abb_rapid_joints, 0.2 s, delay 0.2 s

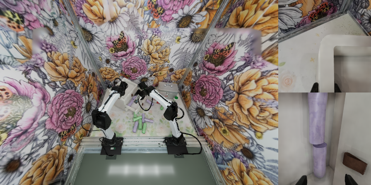R joints 39 126 127 -56 -14 -110, 406 75 205, 27 53 -80, 36 72 59, 51. L joints -17 98 97 -69 -44 -71, 388 308 261, 44 59 -68, 85 -51 11, 17. Camera -128 55 901, 65 -1 -76, -1 -100 1
T_ROB_R: MoveAbsJ [38.6,126.5,126.5,-56.1,-14.3,-110.1], vmax, fine, tool0;
T_ROB_R: g_MoveTo 51.2;
T_ROB_L: MoveAbsJ [-17.0,98.0,96.8,-69.2,-44.2,-70.7], vmax, fine, tool0;
T_ROB_L: g_MoveTo 17.1;

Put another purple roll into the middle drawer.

T_ROB_R: MoveAbsJ [55.9,117.9,119.8,-75.8,-1.6,-102.3], vmax, fine, tool0;
T_ROB_R: g_MoveTo 51.4;
T_ROB_L: g_MoveTo 3.1;
